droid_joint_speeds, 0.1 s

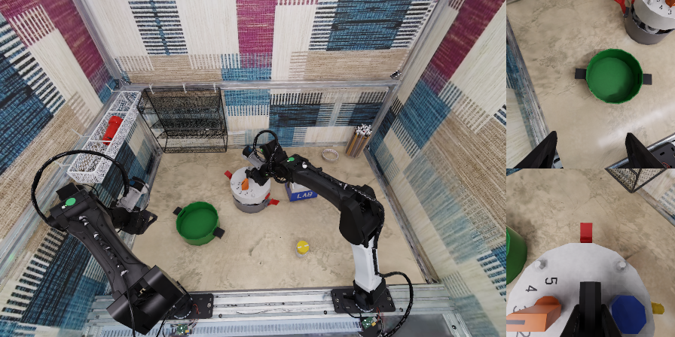R joints 37 119 105 -33 -10 -12, 438 56 165, 42 55 -72, 79 -61 0, 18. L joints 46 72 83 -88 34 67, 218 397 262, 51 -24 -82, -43 -91 0, 67. Camera -113 60 882, 63 -1 -78, -3 -100 -1

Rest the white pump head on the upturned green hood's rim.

[0.43, 0.17, 0.45, -0.14, 0.22, 0.24, 0.95, 0.00, 0.00, 0.00, 0.00, 0.00, 0.00, 0.27]
